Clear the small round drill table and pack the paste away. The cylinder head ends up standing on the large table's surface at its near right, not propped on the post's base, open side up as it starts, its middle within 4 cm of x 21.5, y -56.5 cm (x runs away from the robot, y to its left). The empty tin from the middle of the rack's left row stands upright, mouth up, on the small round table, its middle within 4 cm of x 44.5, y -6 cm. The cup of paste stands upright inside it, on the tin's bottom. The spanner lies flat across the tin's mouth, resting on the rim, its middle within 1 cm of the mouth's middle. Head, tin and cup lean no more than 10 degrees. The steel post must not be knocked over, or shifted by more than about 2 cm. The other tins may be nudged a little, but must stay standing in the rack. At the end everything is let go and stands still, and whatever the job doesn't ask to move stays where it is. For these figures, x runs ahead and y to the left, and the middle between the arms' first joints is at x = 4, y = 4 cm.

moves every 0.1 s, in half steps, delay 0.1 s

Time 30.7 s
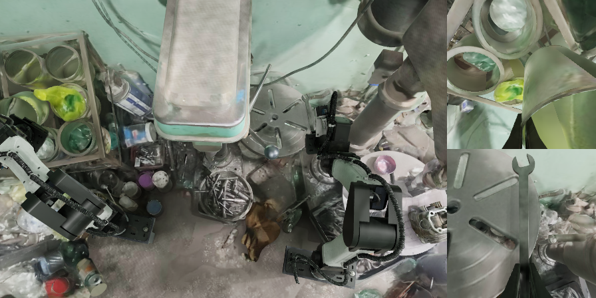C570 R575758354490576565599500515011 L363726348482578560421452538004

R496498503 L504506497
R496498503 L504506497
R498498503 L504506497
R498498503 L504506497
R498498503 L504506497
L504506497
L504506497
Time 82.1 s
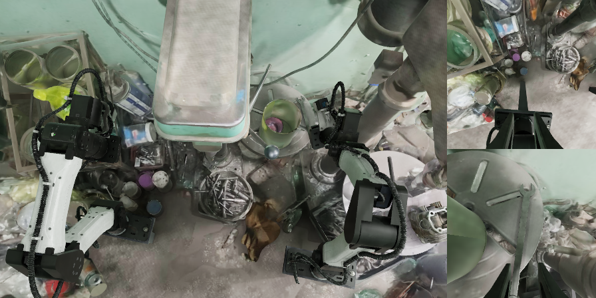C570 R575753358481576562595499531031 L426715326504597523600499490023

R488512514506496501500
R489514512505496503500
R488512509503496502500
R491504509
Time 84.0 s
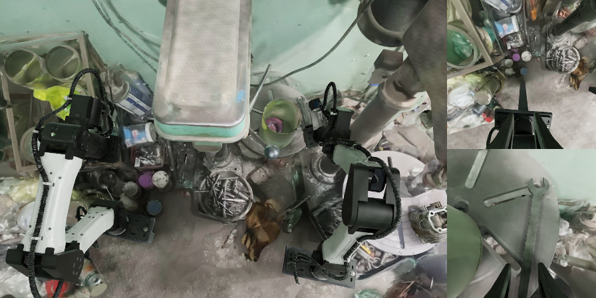C570 R572762361477577560594501535031 L426715326504597523600499490023

R502506505
R503506504
R503506504
R503506502
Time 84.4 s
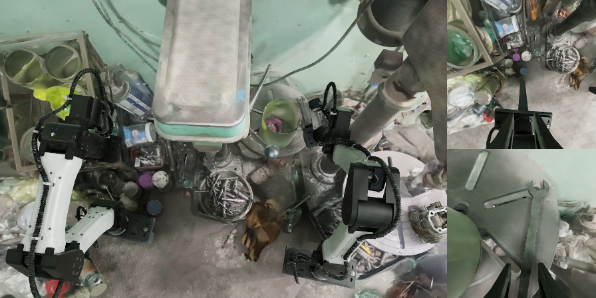C570 R571762362476576560594501535031 L426715326504597523600499490023

R503506502
R503506502495502497500
R503506499495502497500
R504506497495502497500
R504506493495502497500
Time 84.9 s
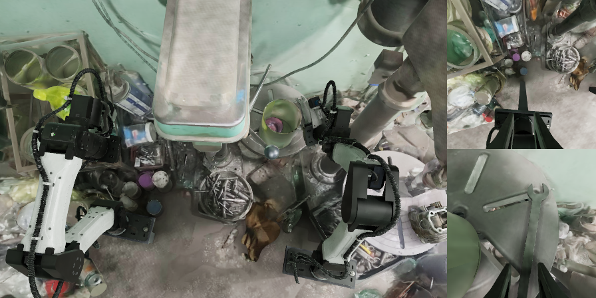C570 R571762363476576560593501535031 L426715326504597523600499490023

R504504493494502499500
R502504492
R504504493
R503504495
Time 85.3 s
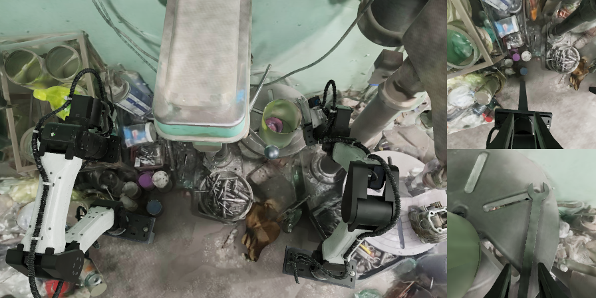C570 R571762363476577559594502535031 L426715326504597523600499490023

R503504495
R503504495
R503508495
R503510495
R503510495498500499470
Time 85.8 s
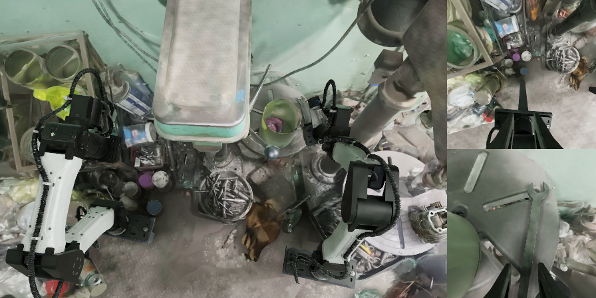C570 R571762363476577559594502535031 L426715326504597523600499490023

R503510495498500499470
R503510495498500499488
R503510495498500499491
R503510495498500499491
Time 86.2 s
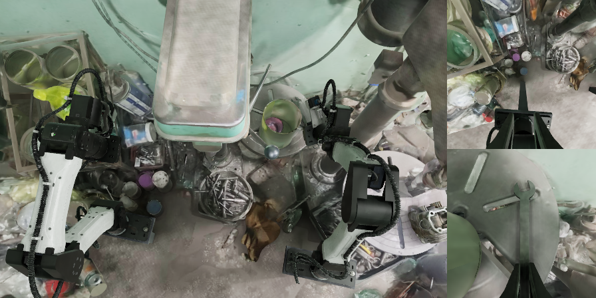C570 R571762363476577559594502535011 L426715326504597523600499490023

R503510495498500499491
R507502492501502498491
R508494493
R515472485505504498491
R521448479508504498491
R528418465508504498491
R533388461507502499491
R530360462509500500491
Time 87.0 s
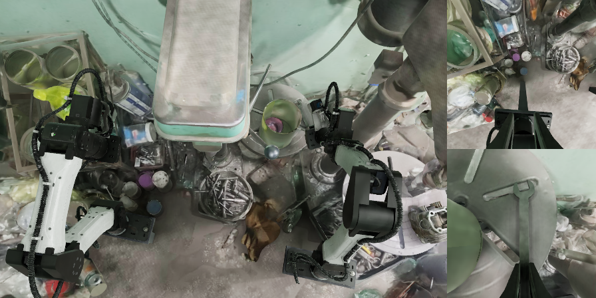C570 R575759356479580556594502533011 L426715326504597523600499490023

R525346463511496501491
R515334474514496503491
R508326486519498506491
R497320498523502508491
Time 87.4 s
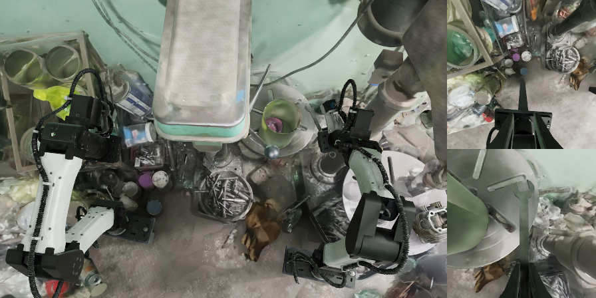C570 R580743349481582554595502530011 L426715326504597523600499490023

R490320506526504510491
R475334511528508511491
R464348512528512511491
R440378513525514509491
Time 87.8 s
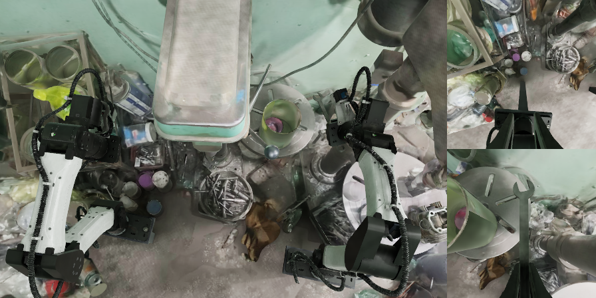C570 R579726349482580557596502527011 L426715326504597523600499490023

R422396516524514506491
R415412521524516506491
R418414523527520506491
R427418528528522507491
